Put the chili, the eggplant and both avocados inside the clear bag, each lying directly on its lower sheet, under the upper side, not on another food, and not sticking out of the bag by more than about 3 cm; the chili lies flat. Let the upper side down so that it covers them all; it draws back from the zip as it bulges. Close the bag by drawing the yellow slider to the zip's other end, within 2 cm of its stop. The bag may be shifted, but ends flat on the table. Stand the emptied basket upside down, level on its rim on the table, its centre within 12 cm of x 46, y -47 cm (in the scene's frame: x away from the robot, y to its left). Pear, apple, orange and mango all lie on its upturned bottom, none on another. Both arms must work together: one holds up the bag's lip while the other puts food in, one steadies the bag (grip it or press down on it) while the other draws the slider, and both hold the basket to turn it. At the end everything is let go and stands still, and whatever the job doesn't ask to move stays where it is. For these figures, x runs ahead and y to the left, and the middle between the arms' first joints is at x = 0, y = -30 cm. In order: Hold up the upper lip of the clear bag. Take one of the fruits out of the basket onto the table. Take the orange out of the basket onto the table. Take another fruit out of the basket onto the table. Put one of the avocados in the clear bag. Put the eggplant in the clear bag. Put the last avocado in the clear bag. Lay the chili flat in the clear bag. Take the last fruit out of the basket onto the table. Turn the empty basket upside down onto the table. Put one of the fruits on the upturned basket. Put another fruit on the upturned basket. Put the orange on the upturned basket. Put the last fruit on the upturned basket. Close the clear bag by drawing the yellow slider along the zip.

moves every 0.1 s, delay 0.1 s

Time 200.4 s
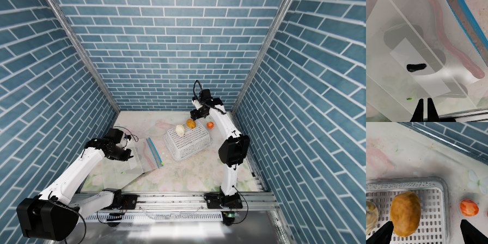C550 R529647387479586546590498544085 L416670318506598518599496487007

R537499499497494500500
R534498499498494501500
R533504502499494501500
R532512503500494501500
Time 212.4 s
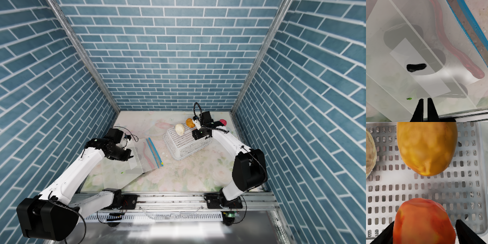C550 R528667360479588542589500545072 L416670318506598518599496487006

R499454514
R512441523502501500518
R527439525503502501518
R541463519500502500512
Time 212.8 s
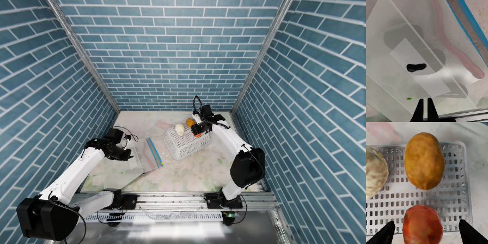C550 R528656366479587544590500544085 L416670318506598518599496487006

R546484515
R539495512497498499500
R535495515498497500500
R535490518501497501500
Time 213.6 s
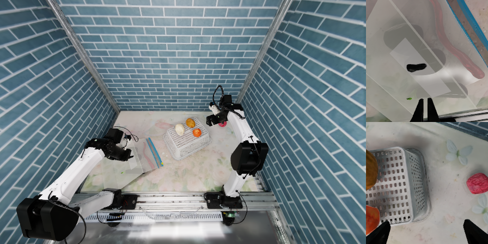C550 R557651377484589543593500536092 L416670318506598518599496487006

R532500519503496502500
R532504519503497502500
R530506519503497501500
R529511520504497501500
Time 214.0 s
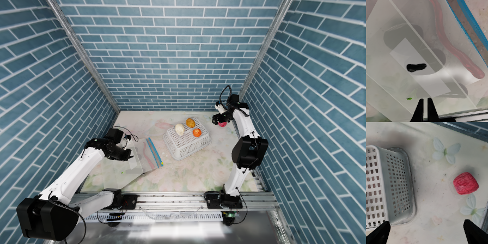C550 R569656382484589542594501535092 L416670318506598518599496487006

R528513521505497501500
R528514522505498501500
R530516523506498501500
R530516524506498501500
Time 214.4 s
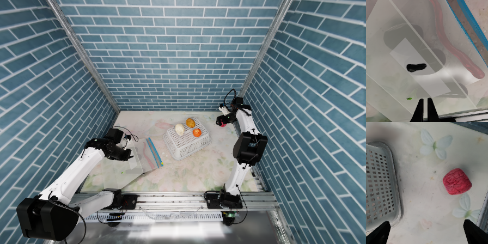C550 R579666386484590540594502533092 L416670318506598518599496487006

R528513524507498500500
R521505521507497500500
R515502520507497500500
R512499519507497500500
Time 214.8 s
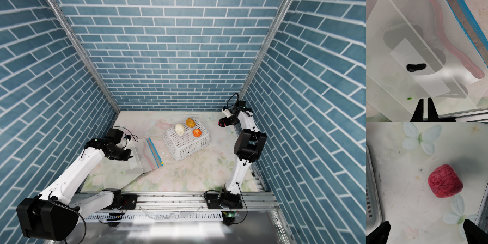C550 R586673389485591540595502532092 L416670318506598518599496487006

R511499519507497501500
R510500517506497501500
R510499515506498501500
R509497513506498501500
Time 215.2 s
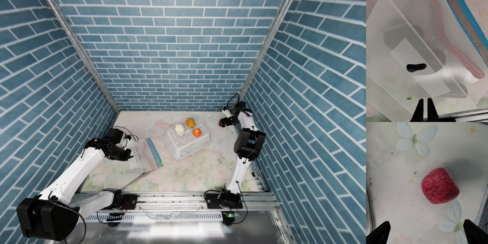C550 R589677392485590541595502532092 L416670318506598518599496487006

R507495513506498501500
R507496513506498501500
R507498513505498500500
R507497512505498500500
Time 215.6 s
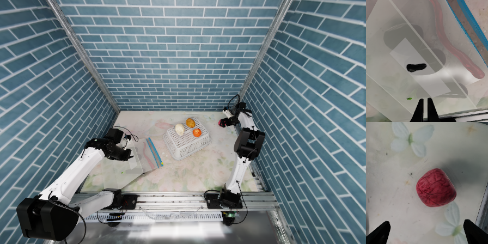C550 R590679393485590542595501532092 L416670318506598518599496487006

R506494511505498500500
R506490510505498500500
R506489509505498500500
R505489509505498500500
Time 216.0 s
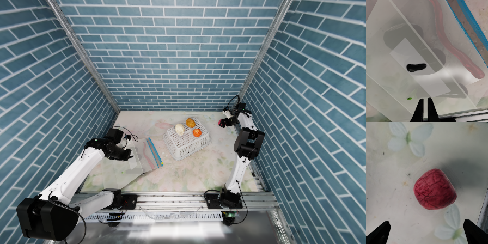C550 R590680394485590542595501532092 L416670318506598518599496487006

R505490508505498501500
R505490508504498501500
R504490508504498501500
R504490508504498501500
R503491506504497501500
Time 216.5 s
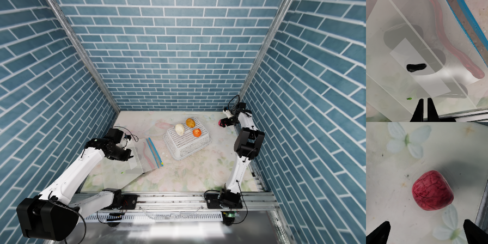C550 R591680395485589542595501532092 L416670318506598518599496487006

R503492506504497501500
R503492506504498501500
R503492506504498501500
R503492506504498501500
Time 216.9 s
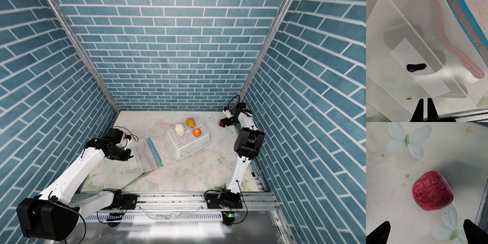C550 R591680395485589543595501532092 L416670318506598518599496487006

R503492506504498501500
R503492506503498501500
R503492506503498501500
R502492505503498501500
R501494504502498501500
R501494503
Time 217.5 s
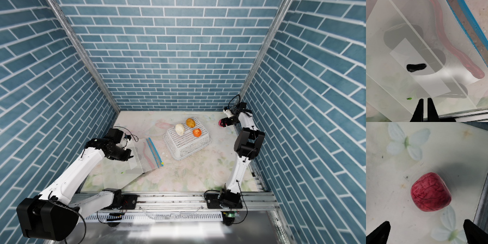C550 R591679395485589544595500532092 L416670318506598518599496487006

R501494503
R501494503
R501494503
R501494503
R501495502
R501498501
hold
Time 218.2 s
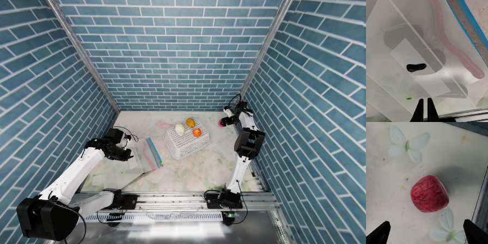C550 R592678396484588545594500533092 L416670318506598518599496487006

hold
hold
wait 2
R498509510
R496519520
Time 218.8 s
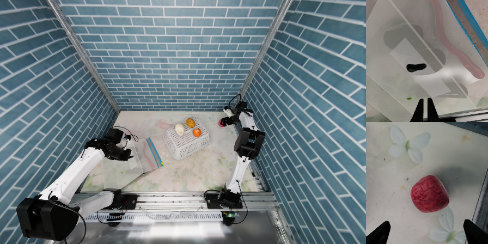C550 R592678396483588545594501534092 L416670318506598518599496487006

R494531525
R491539524
R489533519
R490521518
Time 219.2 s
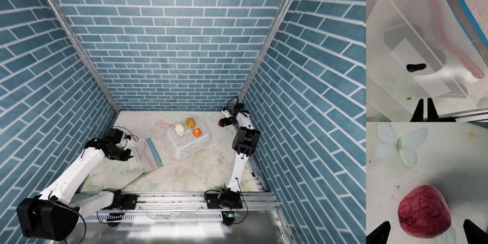C550 R591689402482589543594502535092 L416670318506598518599496487006

R495506514504502498500
R499496512504502498500
R500495508503503498500
R500496505502502499500
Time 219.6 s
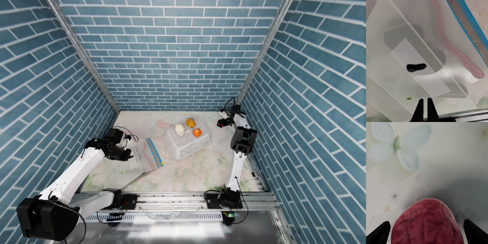C550 R590693405482588543593502535092 L416670318506598518599496487006

R500497504501502499460
R499497504501502499460
R499497504501502499460
R499499503501502499460
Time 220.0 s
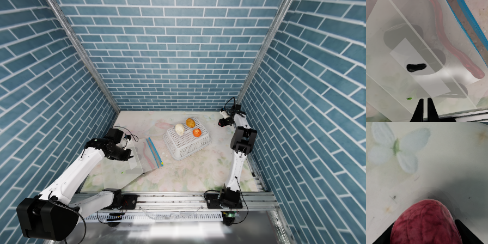C550 R590692405482588544594502535068 L416670318506598518599496487006

R499499503501502499460
R499499503501502499460
R493478497
R488457491
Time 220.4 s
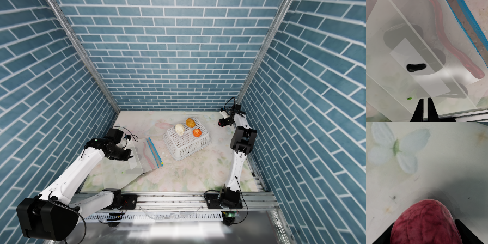C550 R590692405482588544594502535068 L416670318506598518599496487006

R478439484
R471422480502502498490
R478431484503502497490
R477435481502503498490
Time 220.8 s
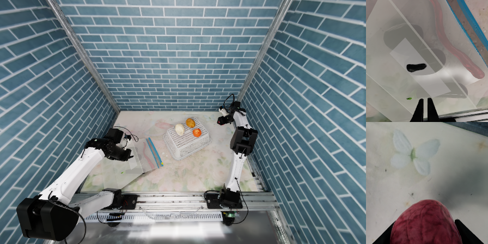C550 R584680403481588544593502536068 L416670318506598518599496487006

R477444476499503499490
R474443472497504499490
R469431472499503498490
R466423472502503498490
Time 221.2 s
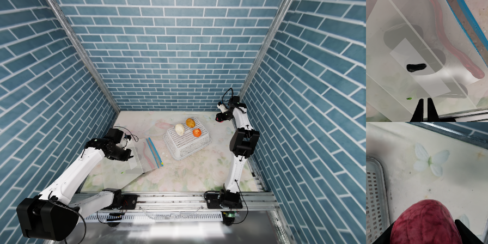C550 R576667398481588543594503535068 L416670318506598518599496487006

R465424469503504498490
R465441465501504498490
R466458465500504498490
R470471469500504498490
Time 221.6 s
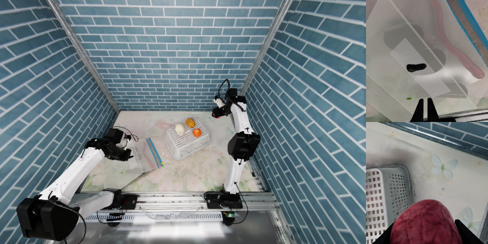C550 R562647391481587545593501536068 L416670318506598518599496487006

R471484469499505498490
R471489470500505498490
R469490470501505498490
R467486473504505498490
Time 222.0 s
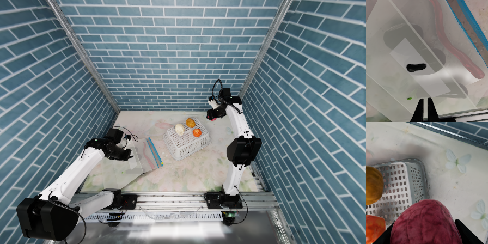C550 R552646382482589541593503536068 L416670318506598518599496487006

R467484476506505498490
R467484477506505498490
R468486477506506499490
R469487477506506499490
